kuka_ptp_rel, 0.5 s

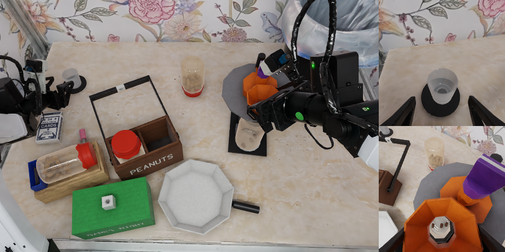R joints 16 80 65 -29 -15 -14, 366 -157 208, 61 43 -67, 58 -81 0, 84. L joints 24 128 67 37 37 15, 536 432 64, 92 -25 -31, -27 -96 0, 70. Camera 3 -1 710, 51 3 -86, 3 -100 -2

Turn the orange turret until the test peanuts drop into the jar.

R: PTP_REL {A1 -0.29, A2 0.08, A3 0.01, A4 -0.10, A5 -0.44, A6 -0.35}
R: GRIP(84.1)
